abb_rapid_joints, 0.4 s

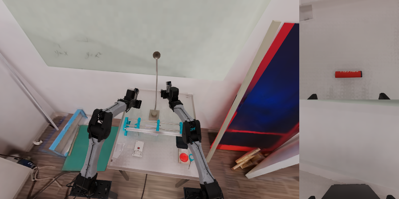R joints 16 168 149 2 0 0, 734 -106 94, 92 25 -30, 26 -96 0, 78. L joints -16 139 107 -14 1 -1, 604 137 53, 67 -20 -72, -27 -96 1, 69. Camera -64 -4 883, 65 3 -76, 7 -100 2
T_ROB_R: MoveAbsJ [15.6,167.9,148.9,1.9,0.3,-0.4], vmax, fine, tool0;
T_ROB_R: g_MoveTo 77.5;
T_ROB_L: MoveAbsJ [-15.7,139.1,106.9,-13.9,0.8,-0.7], vmax, fine, tool0;
T_ROB_L: g_MoveTo 68.8;

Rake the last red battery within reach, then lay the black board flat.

T_ROB_R: MoveAbsJ [15.7,168.4,149.1,1.5,0.3,-0.2], vmax, fine, tool0;
T_ROB_R: g_MoveTo 64.2;
T_ROB_L: g_MoveTo 67.8;
